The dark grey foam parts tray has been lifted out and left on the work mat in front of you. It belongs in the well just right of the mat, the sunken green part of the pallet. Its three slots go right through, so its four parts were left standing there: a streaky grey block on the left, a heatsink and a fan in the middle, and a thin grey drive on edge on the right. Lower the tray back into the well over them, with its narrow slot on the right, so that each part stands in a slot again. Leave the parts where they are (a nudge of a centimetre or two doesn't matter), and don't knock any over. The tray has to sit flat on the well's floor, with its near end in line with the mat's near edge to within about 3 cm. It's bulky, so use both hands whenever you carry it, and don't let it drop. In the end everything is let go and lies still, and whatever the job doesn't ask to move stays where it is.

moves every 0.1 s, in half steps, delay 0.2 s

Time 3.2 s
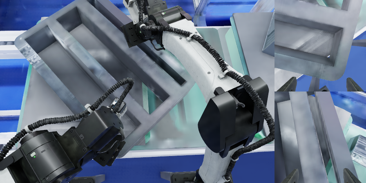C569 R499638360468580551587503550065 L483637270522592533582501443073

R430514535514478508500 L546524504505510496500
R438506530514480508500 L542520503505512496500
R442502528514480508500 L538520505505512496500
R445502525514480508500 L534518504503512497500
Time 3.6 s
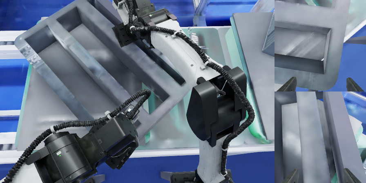C569 R490644365463578551583503556065 L489643269524592531577501437073

R450502521511482507500 L529514504503512497500
R455500517511484507500 L529510502503512497500
R459498515511486507500 L525510499501512497500
R459496515511486507500 L525510497501512497500
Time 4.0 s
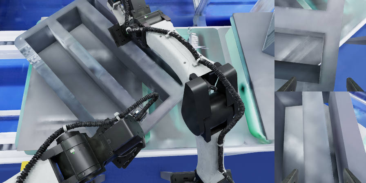C569 R486646367459576551579502561065 L492646270525592531575501434073

R461498515508486505500 L522510496501512497500
R460502513508486505500 L522512496499514498500
R466500511507488506500 L518506496499512498500
R469496508507490506500 L516504496499510498500
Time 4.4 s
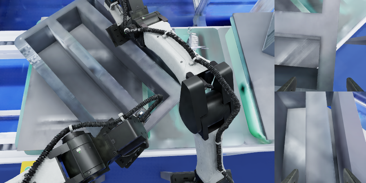C569 R484647369457574551577502563065 L494647270526591531573502432073

R473492508506490504500 L513502495499508496500
R475494507506492504500 L511502494499506496500
R475494507506492504500 L511502494499506496500
R476496505506492504500 L509502495499506496500
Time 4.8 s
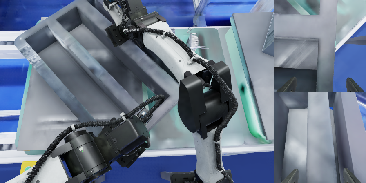C569 R483648369455574551576502565065 L495648270527591531572502430073

R479496506505492502500 L509500495
R484494504503494503500 L507500495
R493494503 L503498497
R498496501
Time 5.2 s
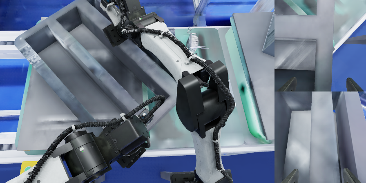C569 R480648369453572550574501567065 L496648270528591530570501429073

hold
hold
hold
R498518505 L505524507
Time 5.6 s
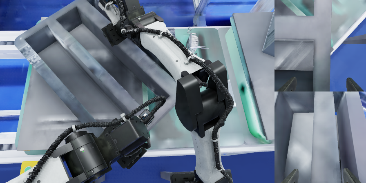C569 R479647370452572550573502568065 L497648270529591529570501428073

R491534510 L507548512
R488550513 L509562514
R488560513 L513558517
R488556509 L517538517
R491546505 L516522515
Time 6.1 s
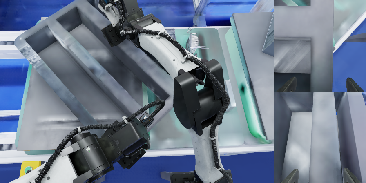C569 R478651371452571551573502568065 L496656269528592528569501428073

R494540502 L512514515
R499542498 L509512512
R502544495 L504512509
R504536492494502496500 L501508508
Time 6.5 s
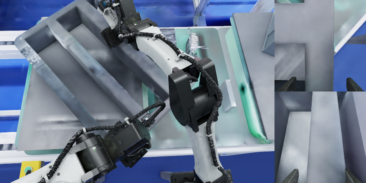C569 R476655373451570552573501568065 L498660270529591529569501427073

R505524492494502496500 L500504506
R505512492494502496500 L498502507
R505506492494502496500 L498502507
R505502492494502496500 L498502507
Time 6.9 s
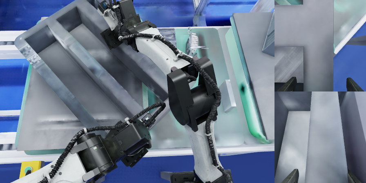C569 R476657374451570552573501568065 L499661271530591529568501427073

R505502492494502496500 L498502507
R505504490494502496500 L498502507
R507508489494502496500 L498500507
R507510489494502496500 L500498504
R507510489494502496500 L501496504
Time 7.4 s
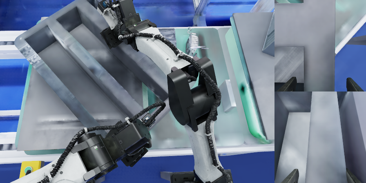C569 R476656374450569552573501568065 L499661271529591529569501427073

R507510489494502496500 L503496501
R507508489494502496500 L503496501
R507506491495502498500 L503496501
R507504495 L503496501
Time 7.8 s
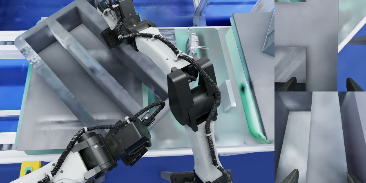C569 R476657373451570551573501569065 L498662271529591529569501428073

R506502498 L503496501
R504500500 L503496501
R504498500 L503496501
L501496502
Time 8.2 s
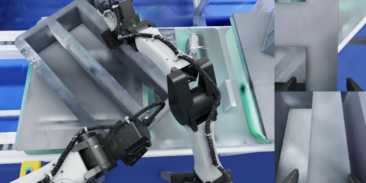C569 R476658372451572550573502569065 L498661271529591529569501428073

hold
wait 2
R502498499500502500460 L500500500501500502460
R502498499500502500460 L500500500501500502460
R496498495499498503460 L498500501501500502460
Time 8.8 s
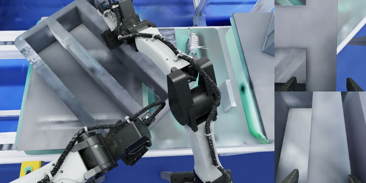C569 R477658373452572551573501568056 L499661271529591529569501428063

R493498494499498503460 L497502499499500503467
R493498494499498503460 L497502499499500503471
R493498494499498503460 L497502499499500503471
R493498494 L496502500501500502471
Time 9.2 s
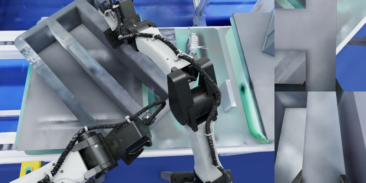C569 R477658373453572552574500567044 L499661271530591529569500428030

R493482494 L496490500
R493466494500498504490 L496478500501500504490
R493446494 L496464500502500506490
R494428496502498506490 L496450500504500505490
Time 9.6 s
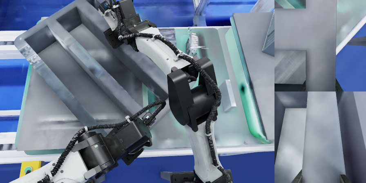C569 R477658373453572552574500567044 L499661271530591529569500428030

R494430496504498505490 L499456503506500504490
R495434498506498504490 L496468508508500504490
R494436502508498504490 L495478510510500503490
R494438502510498503490 L498480511511500500490
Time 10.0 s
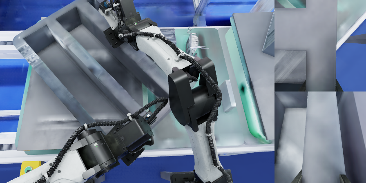C569 R477657372452573550574503567044 L499657270528592526569499428030

R494438502510498503490 L498480511511500500490
R494438502510498503490 L498480511511500500490
R494438502510498503490 L496482512511500500490
R495438504510498503490 L496482512511500500490
R493440505510498503490 L496486512511500500490
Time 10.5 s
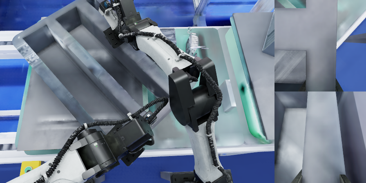C569 R477656372452573550574503567044 L499656270528593525569499428030

R493442505510498503490 L497488514511500500490
R493444509512498504490 L497492516511498502490
R491446510513498506490 L500494517511498502490
R489450511513498506490 L500496517511498502490
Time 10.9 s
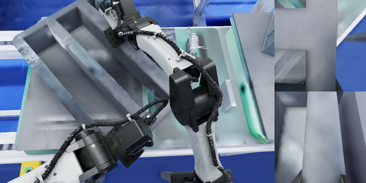C569 R478656371453574548575504567044 L499655269529592525568498427030

R491460510510498505490 L500498517509498501490
R490472508508498505490 L500500513
R492480507508498504490 L502500510
R491484505508498504490 L502502510
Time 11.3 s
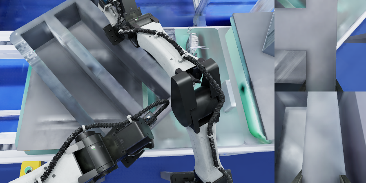C569 R478652372453573550574502567044 L498654270528592528569501427030

R491482505508498504490 L502502510
R512482504505502502490 L510498505504502499490
R535480502505504502490 L519496499504506499490
R563480498504510500490 L529494493504510499490
R585486494504514499490 L539494490501514497490
R585496494502514499490 L539498490501514497490
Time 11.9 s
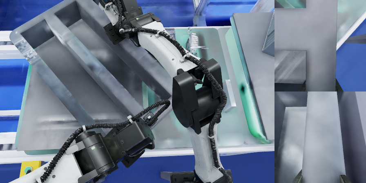C569 R480650372454572551575501566044 L499654270528592529568502426030

R584504496501514502490 L537504490500514500490
R581512495501514502490 L537508490498514501490
R580516496501514502490 L538508492498514501490
R587518497501514502490 L538510494496514501490
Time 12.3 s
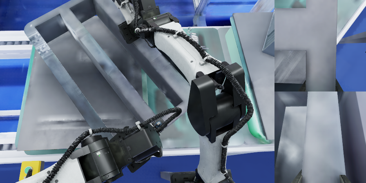C569 R494646370459572556580499559044 L504651267532591527561502421030

R589516499501514502490 L539510496498516501490
R585518498501514502490 L539512496498514501490
R587518497501514502490 L539512496498514501490
R588520497501516502490 L540512498496516500490
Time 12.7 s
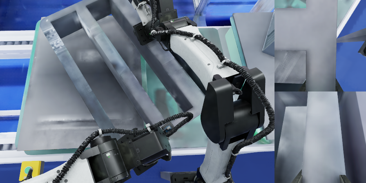C569 R507645369464573558585500553044 L509650265534591524554502416030

R587522497500514500490 L540512498496514500490
R591524498498516501490 L542512499496516500490
R593522497500516500490 L543514501496516500490
R588524497500516500490 L541516502496514500490
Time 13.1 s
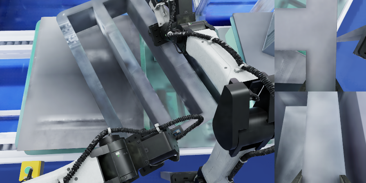C569 R521645368469573561589500545044 L514650264535591521547502412030

R593526497500516500490 L543516501496516500490
R595526496500516500490 L544518503495516498490
R591526498500516500490 L542518503495516498490
R596526498499516498490 L545518507495516498490
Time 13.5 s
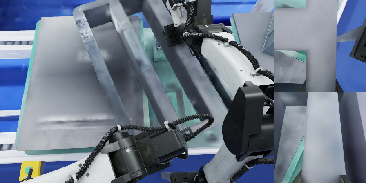C569 R534645367473572564593501538044 L519650264537591518540503408030

R598526499500516500490 L546518508495516498490
R596526498499516498490 L546516508495516498490
R597530498499518498490 L547518510493518498490
R600530499499518498490 L547518512492520496490
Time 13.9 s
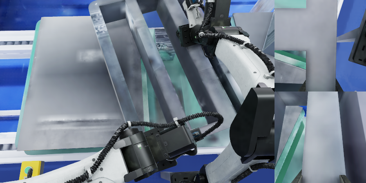C569 R547644366478572565595501531044 L524650265537591516533503406030

R597530498499518498490 L545518513492520496490
R600532499499520498490 L544520515492520496490
R602532498499520498490 L546522515492520496490
R598534499499520498490 L544522515492518496490
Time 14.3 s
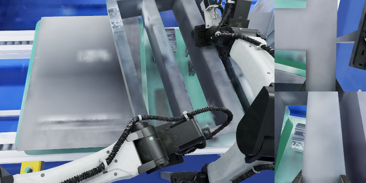C569 R561644366483572567597502523044 L529650267538591513524504403030

R601536501499520498490 L546522519492520496490
R595536503499518498490 L544524522490518497490
R588538506497516499490 L543524522490516497490
R567540509497512499490 L535522519490512497490
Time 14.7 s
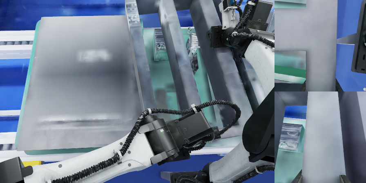C569 R575644365490572569599501514044 L534651269539591510515504401030

R552540513497510499490 L530522518490510495490
R542544516496508500490 L528522517490506495490
R540548515496508500490 L528522517487506494490
R540552515494506502490 L529522515487506494490
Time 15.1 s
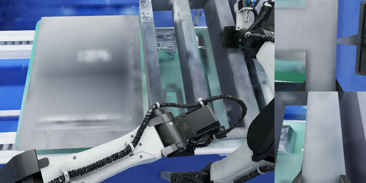C569 R585643364495571570600500507044 L538651271539592508508505400030

R533554513494506502490 L525522510487504494490
R522558513494502502490 L524528508486502492490
R514562514494502502490 L521532505486500492490
R514564514494502502490 L519534506486500492490
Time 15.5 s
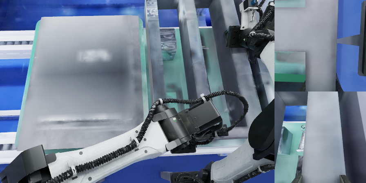C569 R589643364497571571600500504044 L539651273538592507505506400030

R514570514494502502490 L519540506486500492490
R513574512 L521544505486500492490
R513574512 L520546503486500492490
R511570511 L520542503488500492490
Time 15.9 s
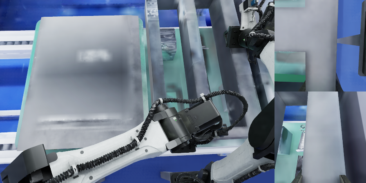C569 R589644364497571570600500504044 L539652273538592507505505400030

R512568510 L520540501488500492490
R512568508 L520540501488500492490
R512568508 L518540502486500492490
R512568508 L517538500486500492490
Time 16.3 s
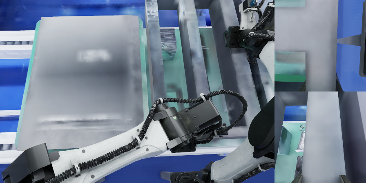C569 R589644364497571570600500504044 L539653273538592507505505400030

R512568508 L517538500486500492490
R512568508 L517538500486500492490
R510568509 L517538500486500492490
R510568509 L517538500486500492490
R510568509 L517538500486500492490
R510568509 L517538500486500492490
R512568508 L517538500486500492490
R510568509 L517538500486500492490
R512568508 L517538500486500492490
R510568509 L517538500486500492490
R512568508 L517538500486500492490
R510568509 L517538500486500492490
R510568509 L517538500486500492490
R512568508 L517538500486500492490
R512568508 L517538500486500492490
R512568508 L517538500486500492490
R510568509 L517538500486500492490
R510568509 L517538500486500492490
R512568508 L517538500486500492490
R510568509 L517538500486500492490
R512568508 L519538499486500492490
R510568509 L517538500486500492490
R512568508 L517538500486500492490
R510568509 L519538499486500492490
R512586508493500503490 L520550501487500494490
R512600508492500501490 L520558501485500495490
R514610508490500502490 L520564503485500495490
R513610506490500502490 L518562502485500495490
R512604504490500502490 L519556499487500494490
R513598501492500501490 L516552498487500494490
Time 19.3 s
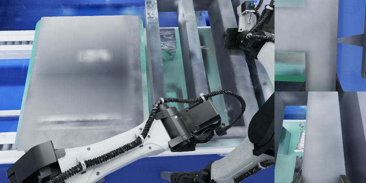C569 R589648365497572570600500504044 L540655274537593506505504400030

R513596501492500501490 L516550498487500494490
R513596501490500502490 L516550498487500494490
R513596501490500502490 L517548500487500494490
R513596500489500500490 L516548498489500493490
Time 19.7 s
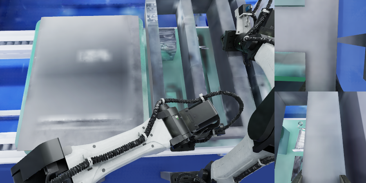C569 R590652365497572569600501504044 L540658274536593506506504400030

R514590497491500499490 L516542496489500493490
R513586495492500501490 L514540497489500493490
R513584495492502501490 L513536495489500493490
R512582498492500501490 L516536496489500493490
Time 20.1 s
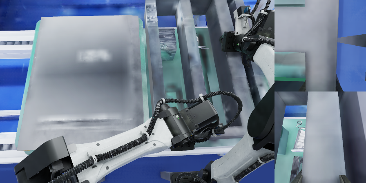C569 R590654366497572569600501504044 L540660275536593505506503400030

R514582497491500499490 L516534496489500493490
R512580498491500499490 L516534496489500493490
R512580498491500499490 L516534496489500493490
R511574496491500499490 L514530497489500493490
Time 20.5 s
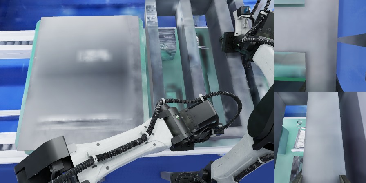C569 R590654366497572569600501504044 L540660274536593505506503400030

R511560496494500500490 L514522497491500493490
R512554498 L514520497493500492490
R510548498 L514518497493500492490
R508536499 L515510499495500491490
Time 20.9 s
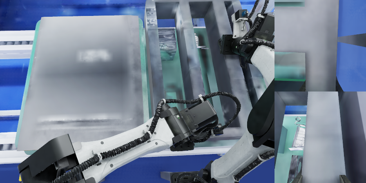C569 R590659365496574568600501504044 L540663274535594503506501400030

R507514502 L513498501496500491490
R504498505 L514490503499500492490
R502490506 L515488505501498491490
R502490506 L512488504502498493490
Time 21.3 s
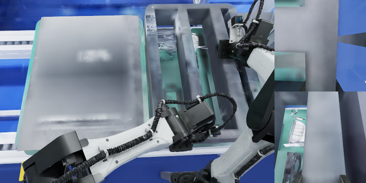C569 R590665365496576565600502504044 L540666273535594500505498400030

R500490506 L512488504502498493490
R502492506 L510494505502500493490
R503494507 L511500507502500495490
R503496507506500498490 L511504507505500496490
R503498507 L508510505
R501500508 L507514506
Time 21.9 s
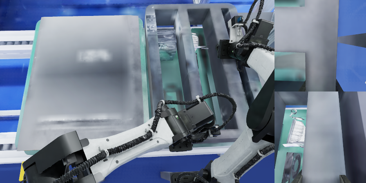C569 R590665365497576565600501504044 L540666273536593500505498400030

R500502506 L504512505
R498510505 L503514503
R497516503 L501516502
R496520501 L501518502
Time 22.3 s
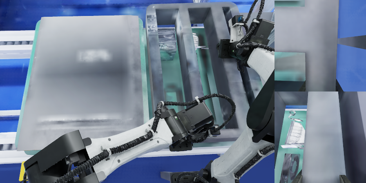C569 R591665365498575566600499504044 L541668274537593501505499400030

R496522501 L500520500
R496524501 L500520500
R494522502 L500518500
R494524502 L500520500
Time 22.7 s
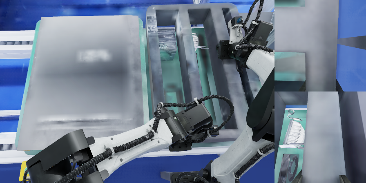C569 R591667365498575566600499504044 L541670274537593502505500400030

R494530502 L498526501
R500500500500500500490 L500500500
L500500500500500500490
hold
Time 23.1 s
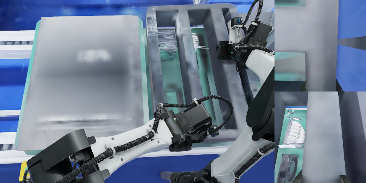C569 R591667365499575566600498504044 L541671274538592502505499400030

hold
R498488501 L498488501
R498476501501500504490 L496474500501500504490
R492470501 L492466501
R487466500500500506490 L487460500502500506490
R489466500500500506490 L487460500502500506490
R489466500502500506490 L487462500502500506490
R489466500 L487464500
R487466500 L487466500
